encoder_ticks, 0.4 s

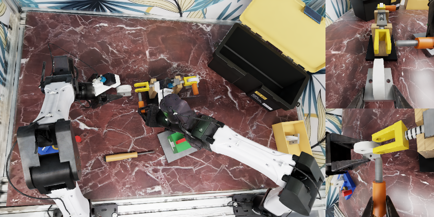R joints 51 113 81 -11 -4 56, 328 123 111, 38 61 -70, 8 -77 -63, 16. L joints 7 120 77 -40 64 82, 407 206 76, 16 -88 -44, -98 -18 0, 40. Camera 153 197 857, 23 -18 -96, -4 -98 17
2633,3338,2969,1920,2004,2683,16,2133,3411,2928,1594,2772,2986,40

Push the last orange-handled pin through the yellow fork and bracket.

2633,3342,2970,1920,2002,2682,0,2130,3405,2922,1592,2772,2984,0
